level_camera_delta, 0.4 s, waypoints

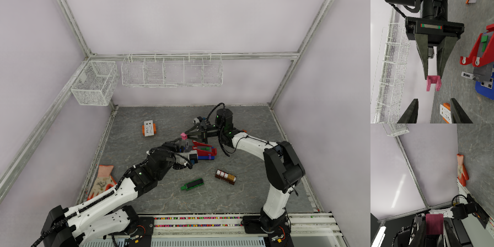R 5 649 457, -99 9 -12, 11 97 -22, 23. L -27 630 395, 44 29 85, 15 91 -38, 41. Camera 881, -1 78 63, 100 1 0

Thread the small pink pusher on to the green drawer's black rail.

R524540460530510488477 L502526471460503480502
